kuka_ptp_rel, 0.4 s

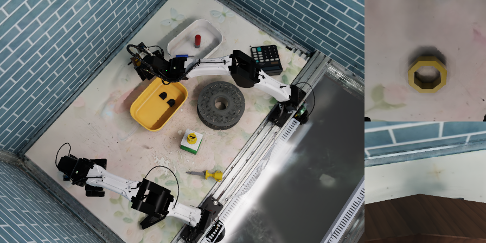R joints 30 142 119 -20 28 26, 592 -57 87, 78 -9 -61, -14 -99 -3, 84. L joints 17 125 110 -75 0 -21, 406 426 89, 1 0 -100, 61 -79 0, 93. Camera 72 344 1417, 17 -21 -96, -79 -62 0

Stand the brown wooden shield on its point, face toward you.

R: PTP_REL {A1 -0.03, A2 0.06, A3 0.21, A4 -0.36, A5 -0.14, A6 0.49}
R: GRIP(42.4)
L: GRIP(93.6)
